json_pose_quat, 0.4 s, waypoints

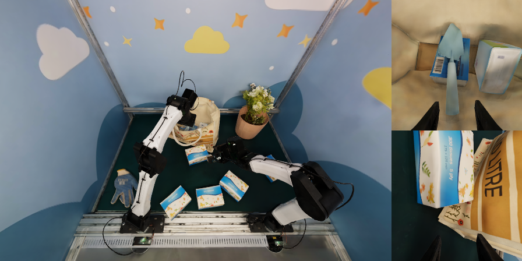R 356 -67 103, 56 53 -64, 64 20 74, 45. L 473 103 223, 40 -7 -91, -28 -96 -5, 45. Camera -53 64 798, 63 -1 -77, 0 -100 1
{"right": {"position": [0.356, -0.067, 0.103], "rotation": [0.109, 0.477, 0.768, 0.413], "gripper": 0.045}, "left": {"position": [0.473, 0.103, 0.223], "rotation": [0.006, 0.967, -0.144, 0.210], "gripper": 0.045}}

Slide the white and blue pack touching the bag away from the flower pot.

{"right": {"position": [0.371, -0.052, 0.073], "rotation": [0.109, 0.474, 0.769, 0.414], "gripper": 0.044}, "left": {"position": [0.483, 0.093, 0.273], "rotation": [0.054, 0.936, -0.163, 0.308], "gripper": 0.046}}
